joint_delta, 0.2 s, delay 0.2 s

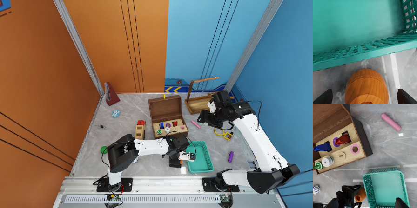R joints 15 77 90 -79 -8 29, 265 -206 259, 33 24 -91, -15 -94 -30, 69. L joints -67 107 70 -36 11 32, 128 -74 33, -6 -33 -94, -98 18 0, 79. Camera -127 59 879, 65 1 -76, 0 -100 -1

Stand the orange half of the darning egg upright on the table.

R519589561422159813506 L497501493517499496458
